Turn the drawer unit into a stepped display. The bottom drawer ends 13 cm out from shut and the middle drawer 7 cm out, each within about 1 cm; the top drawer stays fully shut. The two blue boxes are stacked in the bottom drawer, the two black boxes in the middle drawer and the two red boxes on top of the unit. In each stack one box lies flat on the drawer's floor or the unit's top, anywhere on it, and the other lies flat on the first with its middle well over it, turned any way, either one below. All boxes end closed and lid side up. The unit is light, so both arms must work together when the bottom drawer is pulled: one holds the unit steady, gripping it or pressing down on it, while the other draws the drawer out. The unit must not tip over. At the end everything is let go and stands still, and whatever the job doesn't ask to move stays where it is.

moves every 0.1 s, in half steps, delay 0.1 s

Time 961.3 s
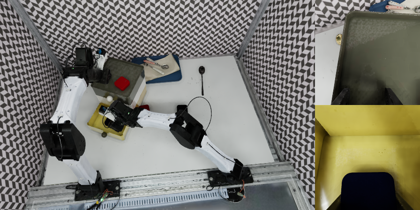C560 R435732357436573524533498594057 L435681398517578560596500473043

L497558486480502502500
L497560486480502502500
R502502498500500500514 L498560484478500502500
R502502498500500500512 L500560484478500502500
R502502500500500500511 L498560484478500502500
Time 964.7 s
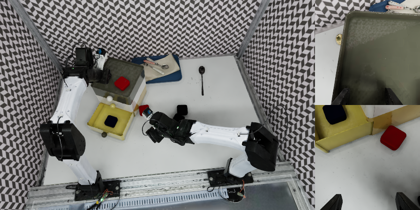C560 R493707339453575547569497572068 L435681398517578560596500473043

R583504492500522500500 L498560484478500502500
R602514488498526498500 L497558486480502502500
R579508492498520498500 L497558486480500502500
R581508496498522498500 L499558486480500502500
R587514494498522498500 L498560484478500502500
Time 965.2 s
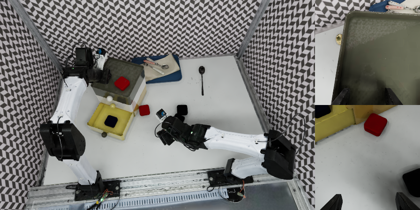C560 R504708337457574551575498566068 L435681398517578560596500473043

R605522490498524496500 L498560484478500502500
R583516492498520498500 L498560484478500502500
R581516494498520498500 L497558486480500502500
R587522493498520496500 L497558486480502502500
R604528488497522494500 L497558486480500502500
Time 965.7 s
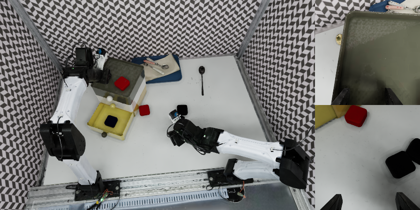C560 R520710337463574556583499556068 L435681398517578560596500473043

R581520490496518496500 L498560484478500502500
R581522490496518496500 L498560484478500502500
R588528489497518494500 L498560484478500502500
R604536486497520494500 L497558486480502502500
R580528488497514494500 L497558486480500502500
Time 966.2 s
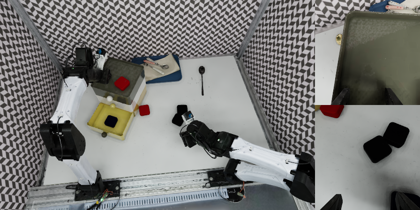C560 R533712337469574559588499547068 L435681398517578560596500473043

R576528485495512493500 L497558486480500502500
R572530485495510493500 L498560484478500502500
R576536481493510491500 L500560484478502502500
R566532480493506493500 L498560484478502502500
R544528480493502493500 L497558486480500502500
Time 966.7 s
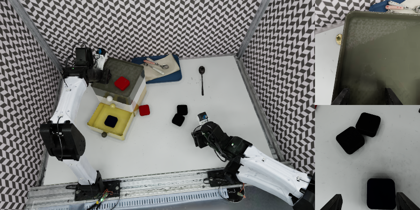C560 R547714337475573564593500537068 L435681398517578560596500473043

R530538483493498493500 L497558486480500502500
R520544484493496493500 L497558486480500502500
R515542487494498495500 L498560484478500502500
R509534493 L498560484478500502500
R504526496 L498560484478500502500
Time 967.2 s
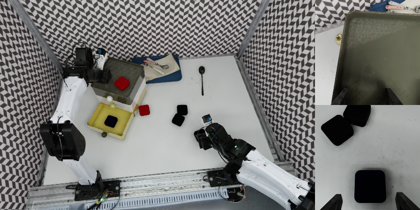C560 R552719336479576562594498535068 L435681398517578560596500473043

R504524498 L497558486480500502500
R506524499 L497558486480502502500
R504522498 L497560486480500502500
R502516496 L498560484478500502500
R500512496 L498560484478500502500
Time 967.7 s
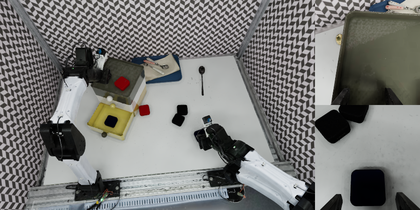C560 R553722336479576562594498535068 L435681398517578560596500473043

R501510494 L498560484478500502500
R503510494 L497560486480500502500
R503512492 L497558486480500502500
R503512492 L497560486480502502500
R503512492 L498560484478500502500
R503512492 L498560484478500502500
R503512492 L498560484478500502500
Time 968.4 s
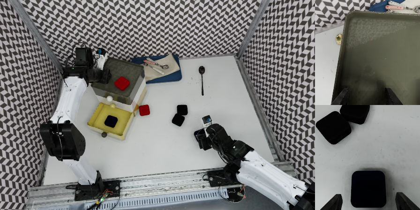C560 R553722336478575562594498535068 L435681398517578560596500473043

R503508494 L497560486480502502500
R500504496 L497558486480500502500
L497560486480500502500
L498560484478500502500
R500506500498500500514 L498560484478502502500
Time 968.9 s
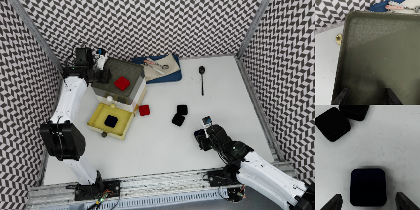C560 R553723336478576562594498535068 L435681398517578560596500473043

R498512504500500500514 L498560484478502502500
R495516506500500500508 L497558486480500502500
R495518506 L499558486480502502500
R493512507 L497558486480500502500
R493510509 L498560484478500502500
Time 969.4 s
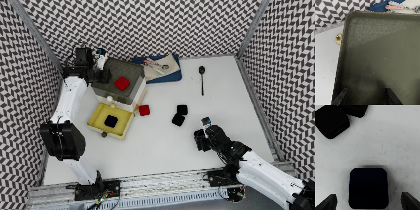C560 R553726336478576561593498536081 L435681398517578560596500473043

R495512510 L498560484478500502500
R495516508 L498560484478502502500
R495516508 L497558486480500502500
R495510508 L499558486480500502500
R495510510 L497558486480500502500
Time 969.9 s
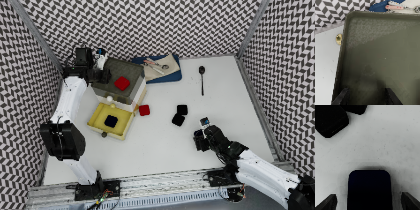C560 R552729337478576561593498536081 L435681398517578560596500473043

R495510510 L498560484478500502500
R497516510 L500560484478502502500
R497516510 L498560484478500502500
R497510510 L497558486480500502500
R497508506 L497558486480500502500
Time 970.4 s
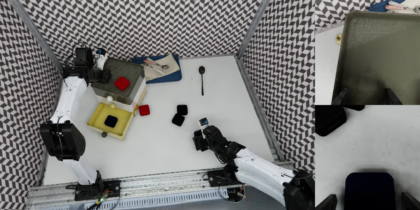C560 R552733338479577561593498535081 L435681398517578560596500473043

R498510502 L497560486480502502500
R500516500 L498560484478500502500
R502518498 L498560484478500502500
R502512500 L498560484478500502500
R500500500 L497558486480500502500
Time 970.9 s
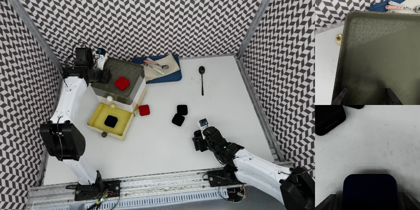C560 R551734338477575562593499535081 L435681398517578560596500473043

R500500500500500500500 L497558486480500502500
L497558486480502502500
L498560484478502502500
R503500494500500500488 L498560484478500502500
R505500488500500500488 L500560484478502502500
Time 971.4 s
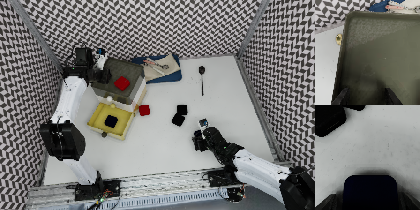C560 R551734338477574563593499536079 L435681398517578560596500473043

R508502483498500498493 L497558486480500502500
R512506479 L497558486480500502500
R510510483494502495500 L497558486480500502500
R511512487494504495500 L498560484478502502500
R511512491494504495500 L498560484478502502500
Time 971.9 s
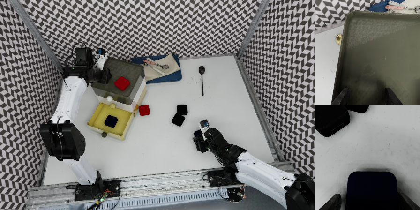C560 R551733337475573564593500537070 L435681398517578560596500473043

R509510493496504496500 L498560484478500502500
R509508495 L499558486480502502500
R509508495 L499558486480502502500
R509506495 L497558486480500502500
R509508495 L497560486480500502500
R509506495 L498560484478500502500
R506506497 L498560484478500502500
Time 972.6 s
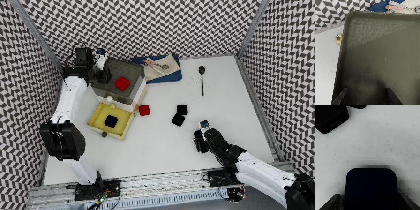C560 R552734337476574563593499536070 L435681398517578560596500473043

R506506497 L498560484478500502500
R506506497 L497558486480500502500
R506506497 L497558486480502502500
R506506497 L497560486480502502500
R506504497 L500560484478502502500
R504504496 L500560484478502502500
R504502498 L498560484478500502500
L497558486480500502500
L497558486480502502500
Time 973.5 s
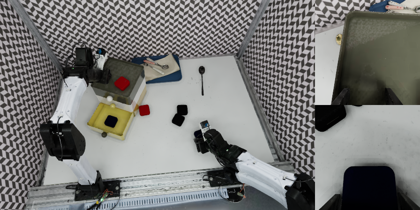C560 R552734336477574563594499535070 L435681398517578560596500473043

R502502500500500500460 L497558486480502502500
R502500500500500500460 L498560484478500502500
R500500500500500500460 L500560484478502502500
R500500500500500500460 L498560484478500502500
R500500500500500500460 L499558486480502502500
